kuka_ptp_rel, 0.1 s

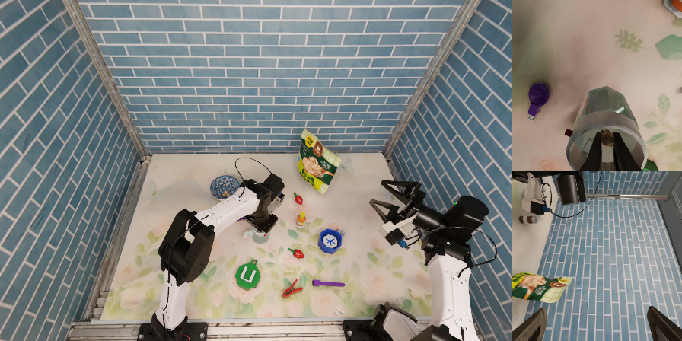R joints -31 56 44 6 -82 -99, 279 -276 333, 63 78 -2, -2 3 100, 91. L joints -40 116 93 -59 1 1, 319 34 77, 10 -10 -99, -66 -75 1, 12. Camera -112 71 916, 63 -2 -77, -2 -100 1

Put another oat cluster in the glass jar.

L: PTP_REL {A1 -0.06, A2 0.00, A3 0.00, A4 -0.05, A5 -0.01, A6 -0.01}
L: GRIP(10.0)
